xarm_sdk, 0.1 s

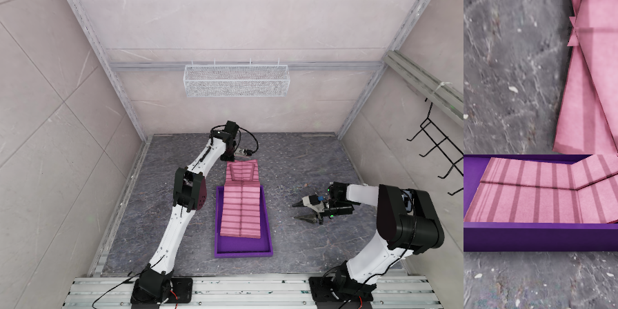R 251 -195 72, 5 93 -37, 100 -4 5, 47. L 566 71 53, 41 -11 -90, -90 12 -42, 50. Camera -51 68 801, 64 0 -77, -1 -100 0
right.set_servo_cartesian([250.6, -194.6, 72.0, 172.1, -68.1, 95.3])
right.set_gripper_position(426)
left.set_servo_cartesian([566.1, 71.4, 52.6, -154.8, -3.0, -99.0])
left.set_gripper_position(452)

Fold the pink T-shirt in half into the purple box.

right.set_servo_cartesian([242.7, -191.8, 78.7, 178.2, -70.2, 89.1])
right.set_gripper_position(437)
left.set_servo_cartesian([568.7, 72.1, 51.7, -154.0, -1.8, -99.0])
left.set_gripper_position(457)
